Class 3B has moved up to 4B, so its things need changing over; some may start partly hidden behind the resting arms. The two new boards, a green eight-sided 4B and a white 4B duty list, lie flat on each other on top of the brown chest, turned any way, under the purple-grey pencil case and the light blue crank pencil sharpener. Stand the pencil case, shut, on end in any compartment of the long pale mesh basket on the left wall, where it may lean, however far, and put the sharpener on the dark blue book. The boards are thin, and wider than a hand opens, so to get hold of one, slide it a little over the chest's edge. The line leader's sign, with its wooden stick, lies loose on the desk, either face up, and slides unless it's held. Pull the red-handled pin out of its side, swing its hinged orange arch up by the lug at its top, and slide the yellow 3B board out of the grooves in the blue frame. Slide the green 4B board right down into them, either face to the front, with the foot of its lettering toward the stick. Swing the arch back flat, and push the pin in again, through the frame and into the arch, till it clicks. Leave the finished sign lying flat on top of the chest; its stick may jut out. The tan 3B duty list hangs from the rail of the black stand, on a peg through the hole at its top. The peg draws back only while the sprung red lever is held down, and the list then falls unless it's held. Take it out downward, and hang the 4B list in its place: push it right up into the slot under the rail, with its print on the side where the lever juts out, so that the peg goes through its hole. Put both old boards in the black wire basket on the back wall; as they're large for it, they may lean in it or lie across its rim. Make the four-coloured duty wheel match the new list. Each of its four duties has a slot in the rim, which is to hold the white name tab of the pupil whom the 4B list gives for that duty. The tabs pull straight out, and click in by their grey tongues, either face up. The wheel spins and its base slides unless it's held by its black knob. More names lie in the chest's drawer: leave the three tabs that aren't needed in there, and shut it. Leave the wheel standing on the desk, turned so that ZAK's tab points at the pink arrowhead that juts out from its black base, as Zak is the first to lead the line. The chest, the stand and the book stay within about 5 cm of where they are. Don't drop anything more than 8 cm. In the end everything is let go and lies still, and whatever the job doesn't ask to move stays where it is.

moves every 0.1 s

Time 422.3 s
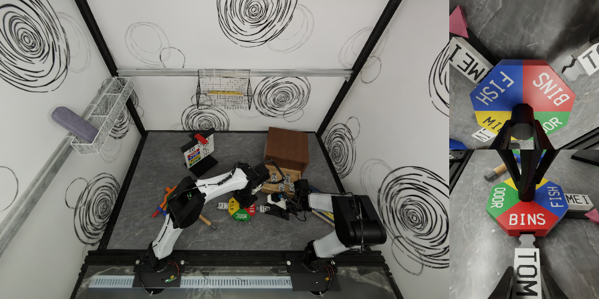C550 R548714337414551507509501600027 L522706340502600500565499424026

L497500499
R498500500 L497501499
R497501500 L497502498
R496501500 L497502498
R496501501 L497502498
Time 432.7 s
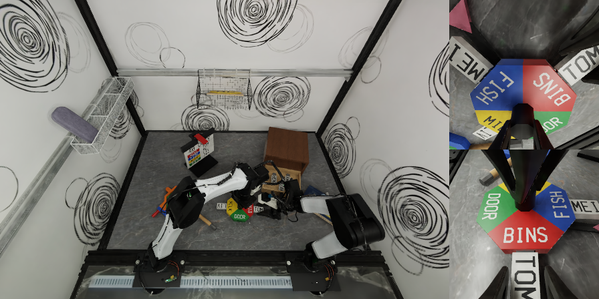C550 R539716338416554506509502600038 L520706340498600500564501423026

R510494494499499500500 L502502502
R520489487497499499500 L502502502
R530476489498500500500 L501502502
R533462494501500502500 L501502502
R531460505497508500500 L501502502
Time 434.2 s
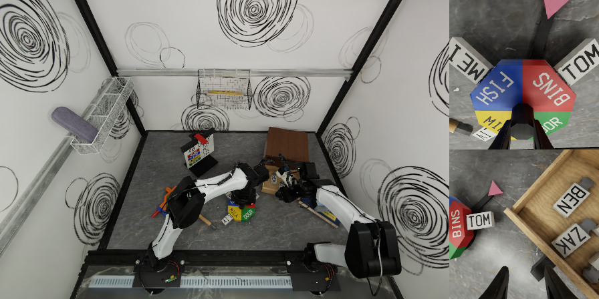C550 R566703354462586534586520547038 L521706340500600500600500496026

R525488533499551488500 L498502500498453500500
R525494531501552489500 L498502500498453500500
R524496531504552489500 L498502500498453500500
R518498530506546489500 L498502500499457500500
R512498530508540490500 L498502500499462500500
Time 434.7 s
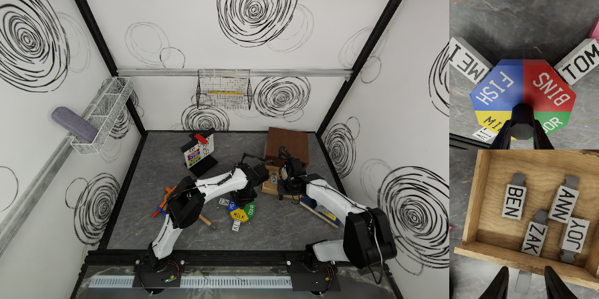C550 R571707360498592538600504496038 L521706340500600500588500548026

R509493525509528493500 L498502500499473500500
R507488520510519496500 L498502500499484500500
R506484516510512499500 L498502500499491501500
R503484515510507500500 L498502500499496501500
R501485514509505500500 L498502500
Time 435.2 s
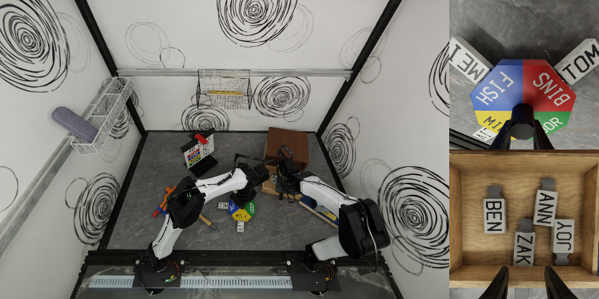C550 R574708362510592539598499478038 L521706340500600500578500562026

R500485514508503500500 L498502500
R499485512508503500500 L498502500
R499486512507502501500 L498502500
R499486512507502501500 L498502500
R499486512507502501500 L498502500
R499486512507502501500 L498502500
R499486512507502501500 L498502500
R499487511507502500500 L498502499
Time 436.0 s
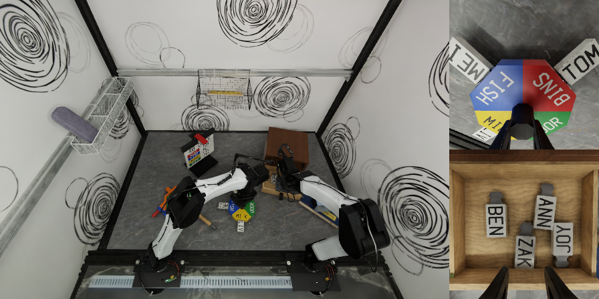C550 R573707364510591541597499477038 L521706340500600500578500563026

R500489508506502500500 L498502499
R500492505504501500500 L499502499
R500494503 L498502499
R499494502 L498502499
R499494502 L498502499
R499494502 L498502499
R499494502 L498502499
R499494502 L498502499
R499494502 L498502499
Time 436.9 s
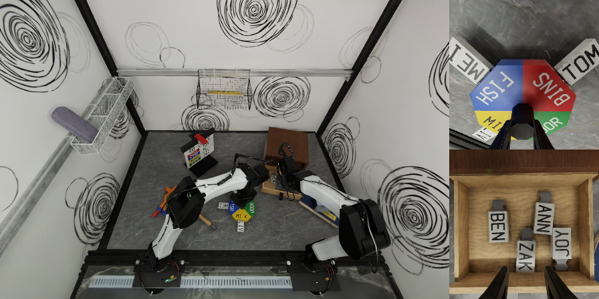C550 R574705365511589544597500476038 L521706340500600500578500563026

R499495502 L498502499
R500498501 L498502499
L498502499
L498502499
L498502499
R501507501497502501500 L498502499
R502514504494503501500 L498502499
R502520506492504502500 L498502499
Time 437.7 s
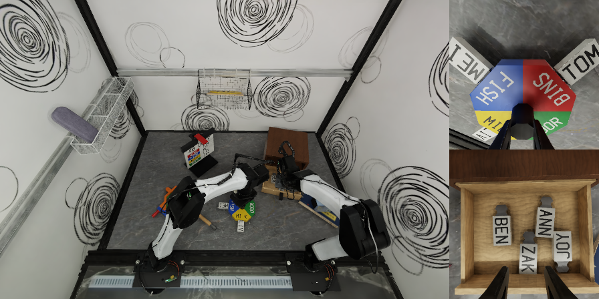C550 R573705367511589545597501475038 L521706340500600500578500563026

R502527504489505502500 L498502499
R503523500491504502500 L498502499
R501520498493502503500 L498502499
R500518497494501503500 L498502499
R500517497494501503500 L499502499
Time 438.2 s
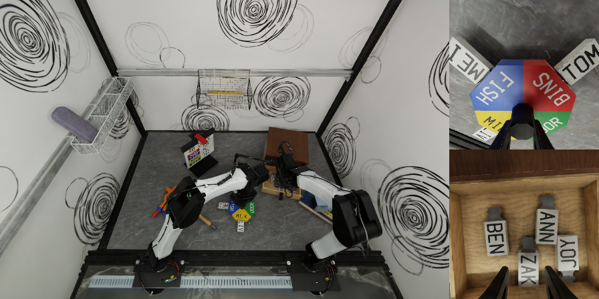C550 R574709369512591539596500471038 L521706340500600500578500563026

R500519497494501502500 L498502499
R500519496495501502500 L498502499
R500519497496500502500 L498502499
R500520496496500502500 L498502499
R501523493495500501500 L499502499
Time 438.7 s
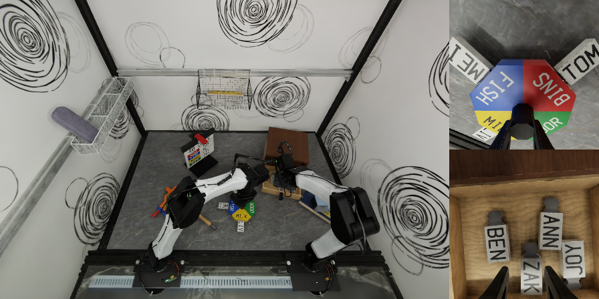C550 R573711371511591540596501471038 L521706340500600500578500563026

R501526491494500501500 L498502499
R502524490493500501500 L498502499
R502521490494500501500 L498502499
R502518490494500501500 L498502499
R502517489494500501500 L498502499
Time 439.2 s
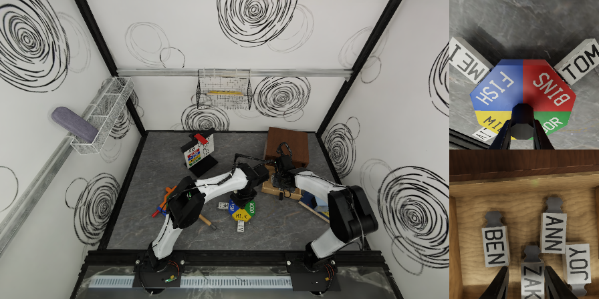C550 R573713371511591540596501471038 L521706340500600500578500563026

R502517489494500501500 L498502499
R502517489493500501500 L498502499
R502517489493500501500 L498502499
R502517489493500501500 L498502499
R502517489493500501500 L498502499
R502517489493500501500 L498502499
R502515489494500501500 L498502499
R501511491496500500500 L498502499
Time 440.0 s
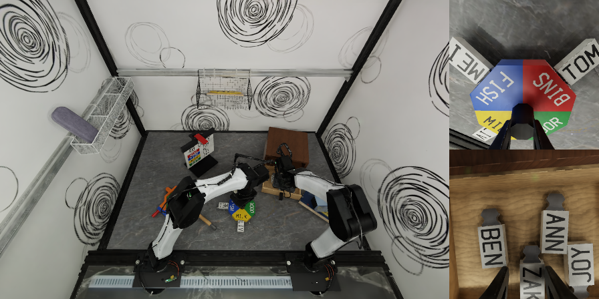C550 R573714370511592539596501471038 L521706340500600500578500563026

R502511491496500500500 L498502499
R502502489495500500500 L498501499
R502494488494500500500 L499500499
R502487486494500500500
R502482486495500499500
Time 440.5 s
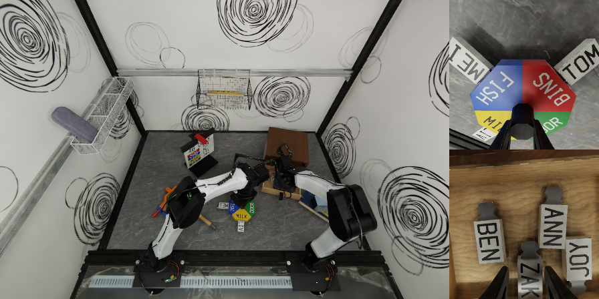C550 R574715368511593535596500471038 L521706340500600500578500563026

R501477491
R499477497
R498478499
R498481498
R498480498
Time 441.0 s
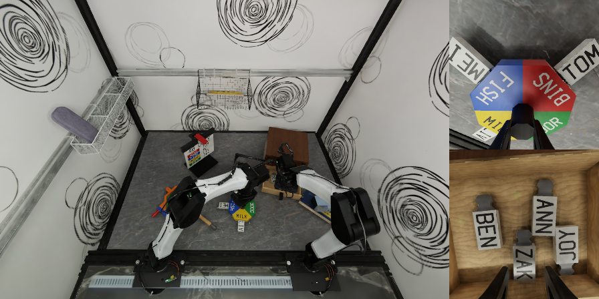C550 R574711366512594532595498470038 L521706341500600500578500563026

R498479498503500501500
R497478499504500501500
R496479499503500501500
R496482500
R496485501
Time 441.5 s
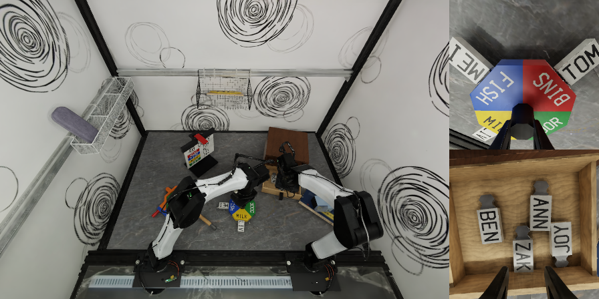C550 R574708365511594533595499469038 L521706341500600500578500563026

R497487501
R497488501503499500500
R497487501503499500500
R497487502503499500500
R497487502503499500500
R497488502503499500500
R497488502503499500500
R497488502503499500500
R497488502503499500500
R497488502503499500500
R497489502
R499491502
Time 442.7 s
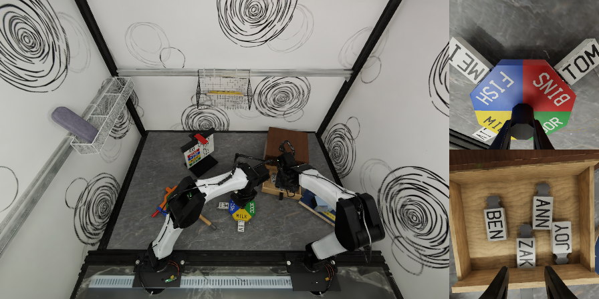C550 R573705365510593535595500470038 L521706341500600500578500563026

R500496501
hold
hold
hold
hold
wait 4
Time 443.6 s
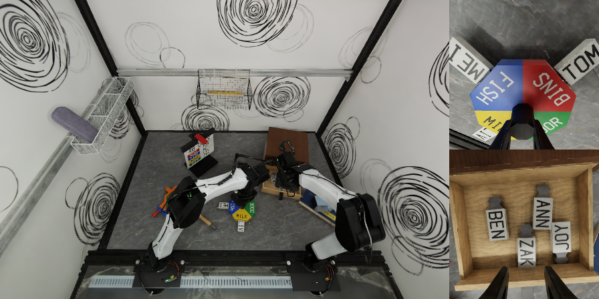C550 R573705365511593535595500470038 L521706341500600500578500563026

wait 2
R501506503499500500500 L499501500
R502512505498499501500 L499503500
R502518508 L499503499
R501524509497499501500 L499503499
R501521508497499502500 L499503499
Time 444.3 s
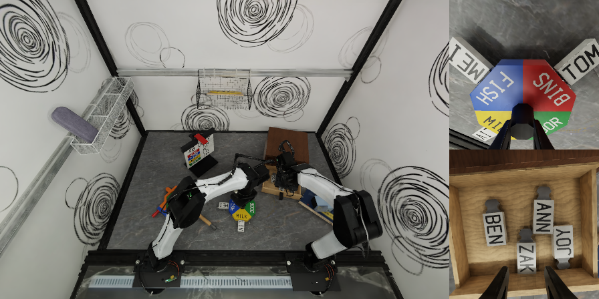C550 R574708367512593534595499469038 L521706341500600500578500563026

R500520505498498502500 L499502499
R500519504498498502500 L499503499
R499517502498498502500 L499503499
R500521499497498502500 L499503499
R500522497497498502500 L499503500
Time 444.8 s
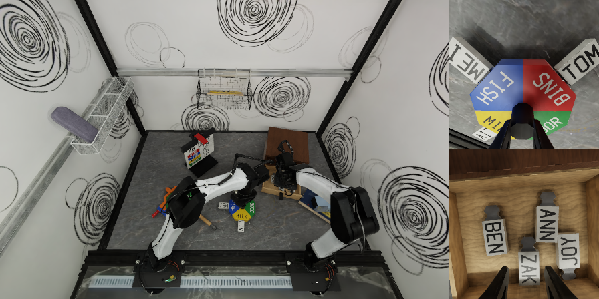C550 R574710369511593535595500469038 L521706341500600500578500563026

R500523497497498501500 L499503500
R500524496496498501500 L499503500
R500523497496498501500 L499502499
R500523496497498501500 L499503499
R500520496497498501500 L499503499
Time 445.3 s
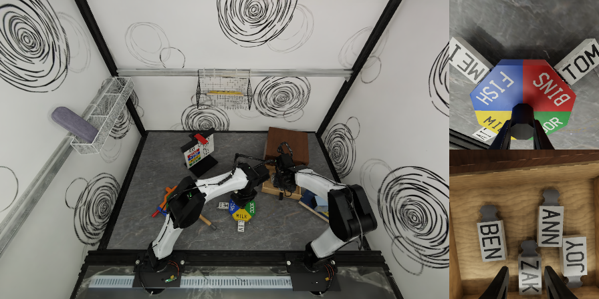C550 R574713369511593535595500469038 L521706341500600500578500563026

R500518495497498501500 L499503499
R500515496497498501500 L499503499
R500515495496498501500 L499503499
R501515494496498501500 L499503499
R501516494496498501500 L499503499
R501515494496498501500 L499503499
R500515494496498501500 L499503499
R501515494496498501500 L499503500
R501515494496498501500 L499503500
R501516494496498501500 L499503499
R501516494496498501500 L499503499
R501516494496498501500 L499502499
R501515494496498501500 L499503499
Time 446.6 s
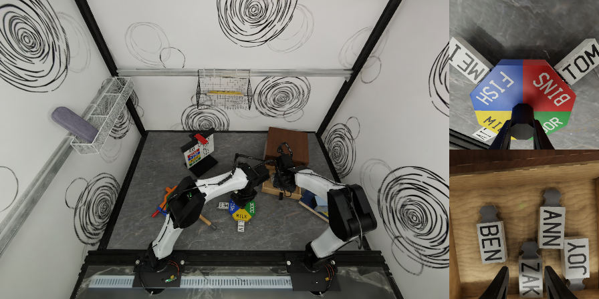C550 R574714369511593535595501469038 L521706341500600500578500563026

R501515494496498501500 L499503499
R501513494496499501500 L499503499
R500510496497499501500 L499503499
R500510497497499501500 L499503499
R500509497497499501500 L499503500
R500509497 L499503500
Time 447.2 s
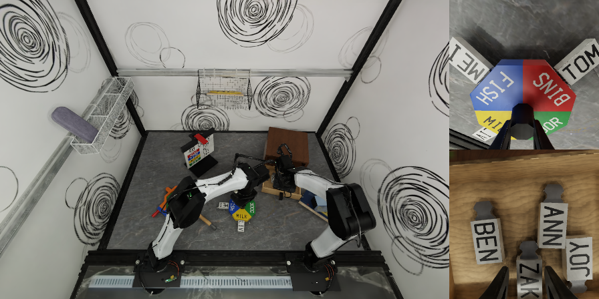C550 R574715369511594534595500470038 L521706341500600500578500563026

R500508497 L499503499
R500508497 L499503499
R500508497 L499503499
R500508497 L499503499
R500507497 L499503499
R501505498 L499502499
R500503499 L499503499
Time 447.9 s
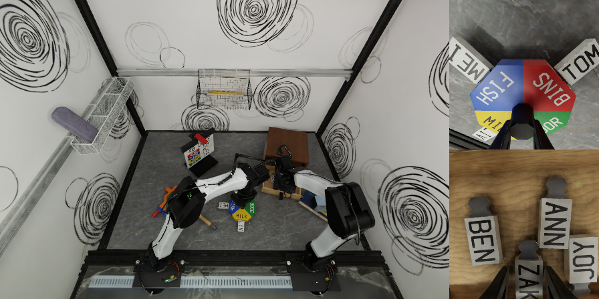C550 R574717368510594532596500470038 L521706341500600500578500563026

L499503499
L499503499
L499503500
R500500500500500500494 L499502500
R500500499500500500494 L499500499
R500500499500500500488
R500500499500500500488
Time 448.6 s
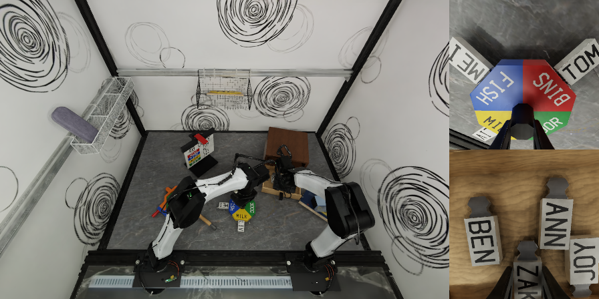C550 R574717368509594532596500471028 L521706341500600500578500563026

R500500500500500500488
R500500500500500500488
R501487496499500499494
R502473493497500499494
R501458494499496499494
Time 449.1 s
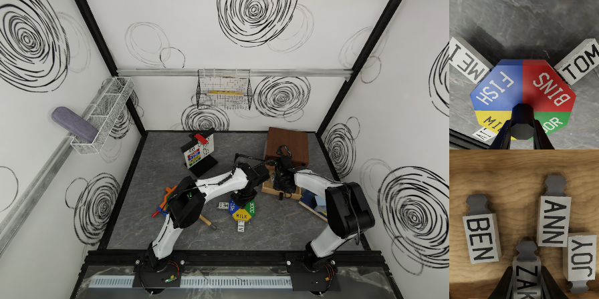C550 R574716367510595530596499471027 L521706341500600500578500563026

R498444496503493500504
R495443485505476498500
R493449472504461495500
R494466458501452494500
R495483449498449494500
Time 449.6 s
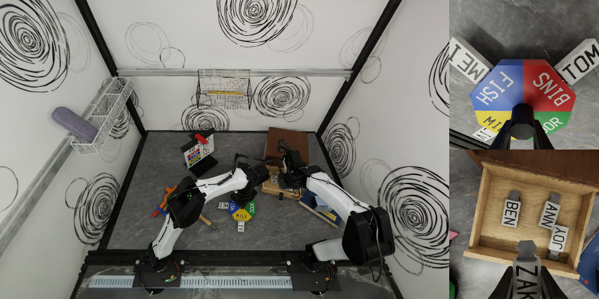C550 R573697361500592539600498505027 L521706341500600500578500563026

R495499444496449494500
R494505445496450495500
R491509447498451497500
R489511450498451499500
R486514452498452500500
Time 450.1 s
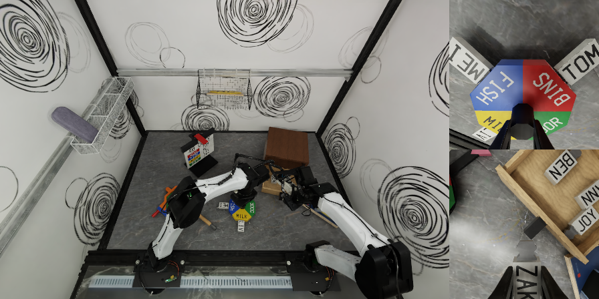C550 R572701341485594530581494559027 L521706341500600500578500563026

R483515454499452501500
R477516457499454502500
R473515460498455503500
R464513466497455504500
R458511469496456504500
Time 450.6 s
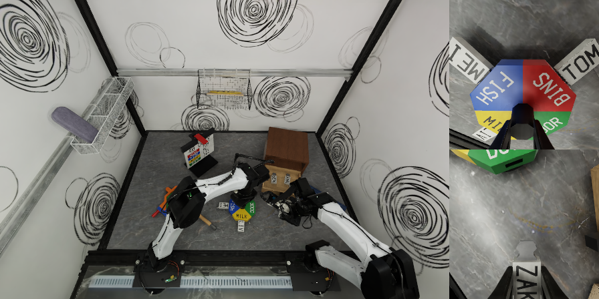C550 R563709327472595515538497592027 L521706341500600500578500563026

R456513477497460504500
R456515484498466504500
R469516493500478504500
R480516497501487504500
R490515498501494504500
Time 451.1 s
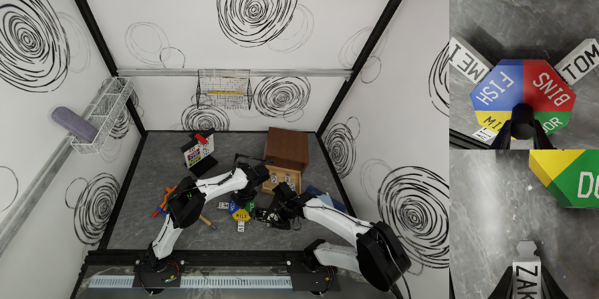C550 R552717322469595501504501600027 L521706341500600500578500563026

R493516498500497503500
R494509498500498503500
R494503498500498503500
R493498499500498504500
R494497498499498503500
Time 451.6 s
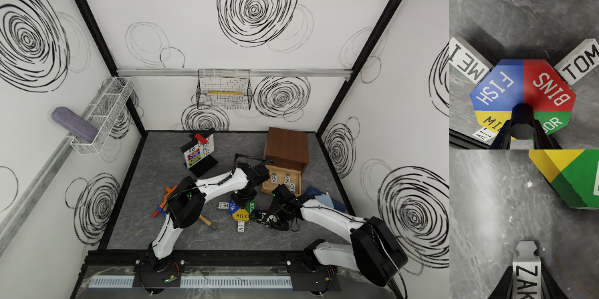C550 R552720323469595501503500600027 L521706341500600500578500563026

R495497496499498503500
R496497495498498502500
R496497495498499502500
R495497495498499502500
R496497495498499502500
R496497495498499502500
R496497495498499502500
R496497495498499502500
R496497495498499502500
R496497496
R497498497
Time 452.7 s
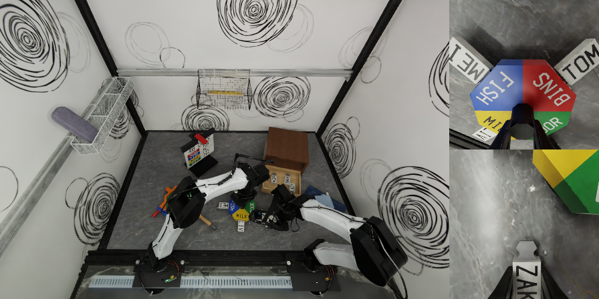C550 R551720322467595500502500600027 L521706341500600500578500563026

R498498498
R499498498
R499498498
R500498498
R500498499
R500498499
R500498499
R500498499
R500498499
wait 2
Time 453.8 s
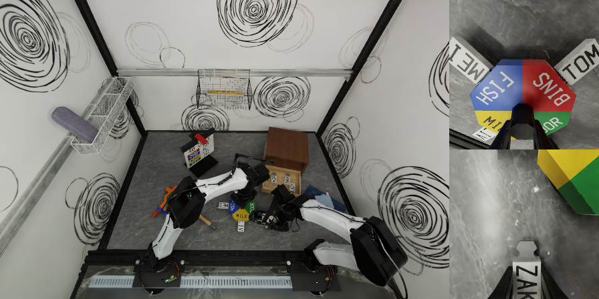C550 R551720321467594499502502600027 L521706341500600500578500563026

R499498501
R499498502
R499498502
R499498502
R499498502501500501524
R499498502501500501524
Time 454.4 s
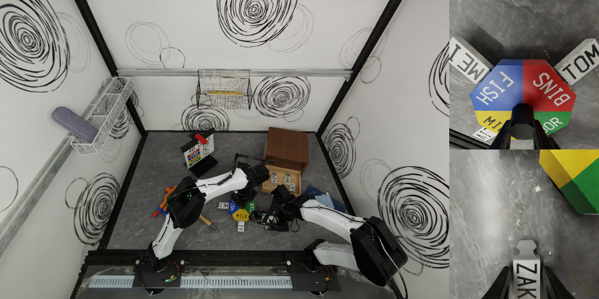C550 R551720321467594499502502600042 L521706341500600500578500563026

R499498502501500501516
R499498502
R499498502
R499498502
R499499502
R500499502
R502485502
R503472501
R502463496503491518500
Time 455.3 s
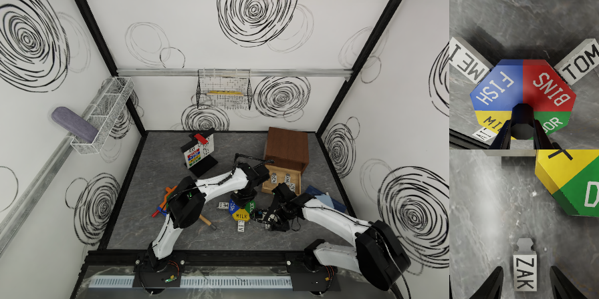C550 R551715322464593501501500600050 L521706341500600500578500563026

R502463488504483533500
R508482486504484540500
R506497485503485542500
R506513488497494540500
R506517494493501539500
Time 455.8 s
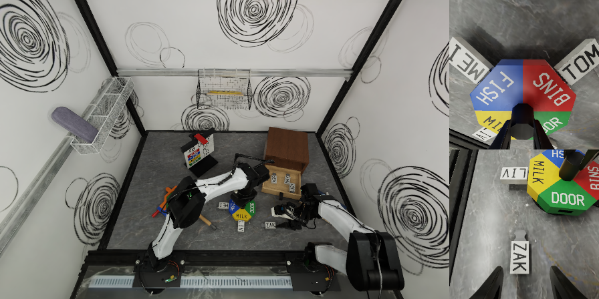C550 R557711323427569501501500600050 L521706341500600500578500563026

R500511494496501528500
R496502496503499517500
R493494498509496509500
R495496497505498505500
R496499495501498503500
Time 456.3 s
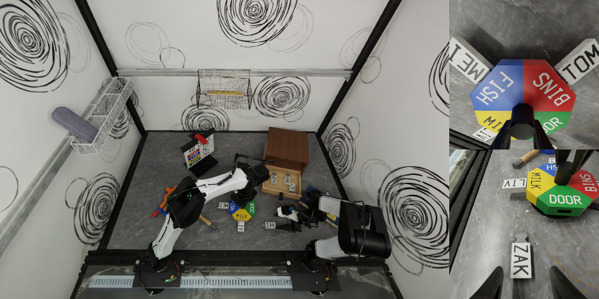C550 R558713323416555501502501600050 L521706341500600500578500563026

R497500494
R498500494
R498500494
R498501494
R497501494
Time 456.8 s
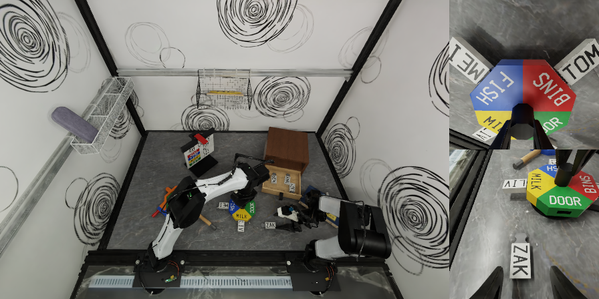C550 R557713323416555502501499600050 L521706341500600500578500563026

R498500494
R498501494
R498501494
R498501494
R498500494
R498501494
R498501494
R498501494498500502500
R498501494498500502500
R498501494
R498501494497500501500
